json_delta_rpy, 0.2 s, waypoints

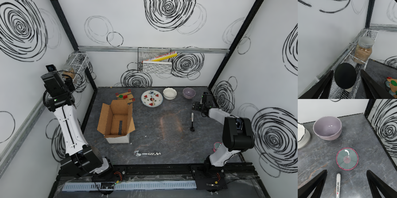R 441 -353 100, 68 -19 -71, -26 -96 1, 90. L 357 538 423, 76 57 -30, 57 -82 -11, 64. Camera -138 82 884, 64 -3 -77, -2 -100 2

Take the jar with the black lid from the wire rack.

{"right": {"position": {"x": -0.1, "y": 0.0, "z": -0.1}, "grip": 1.00}, "left": {"position": {"x": 2.3, "y": 2.8, "z": 5.3}, "rotation": {"roll": 0.2, "pitch": -0.5, "yaw": 0.0}, "grip": 0.61}}
